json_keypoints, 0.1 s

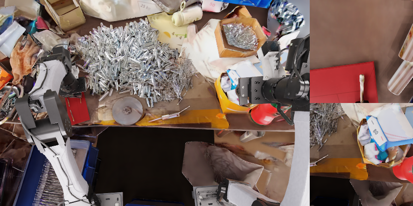R 278 -285 316, 47 -2 -88, -2 -100 2, 92. L 441 310 13, 0 -1 -100, 13 -99 1, 3. Camera 34 10 841, 39 -2 -92, -7 -100 0
{"right": {"points": [220.9, -282.5, 421.2, 279.0, -229.3, 314.7, 276.9, -341.3, 316.5]}, "left": {"points": [440.5, 311.1, 133.4, 442.0, 298.5, 13.5, 439.0, 321.2, 13.3]}}

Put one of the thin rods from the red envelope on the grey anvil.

{"right": {"points": [220.9, -282.5, 421.2, 278.9, -229.3, 314.7, 276.8, -341.2, 316.6]}, "left": {"points": [439.9, 307.6, 146.8, 438.2, 297.2, 26.9, 435.5, 317.0, 26.8]}}
